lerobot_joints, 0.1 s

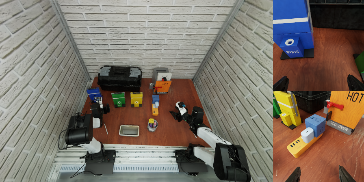R joints -5 63 16 17 -37 -22, 300 -229 122, 74 55 -40, 61 -79 3, 59. L joints 9 91 21 43 0 4, 373 360 70, 87 13 -47, 12 -99 -6, 91. Camera -117 68 885, 62 0 -78, 0 -100 1
{"right_j1.pos": -4.9, "right_j2.pos": 62.9, "right_j3.pos": 16.2, "right_j4.pos": 16.8, "right_j5.pos": -37.4, "right_j6.pos": -22.1, "right_grip.pos": 65, "left_j1.pos": 8.9, "left_j2.pos": 90.9, "left_j3.pos": 20.5, "left_j4.pos": 42.8, "left_j5.pos": -0.2, "left_j6.pos": 3.8, "left_grip.pos": 100}

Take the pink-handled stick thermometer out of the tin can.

{"right_j1.pos": -5.9, "right_j2.pos": 60.0, "right_j3.pos": 20.7, "right_j4.pos": 0.2, "right_j5.pos": -52.4, "right_j6.pos": -33.9, "right_grip.pos": 53, "left_j1.pos": 8.9, "left_j2.pos": 90.9, "left_j3.pos": 20.5, "left_j4.pos": 42.8, "left_j5.pos": -0.2, "left_j6.pos": 3.8, "left_grip.pos": 100}
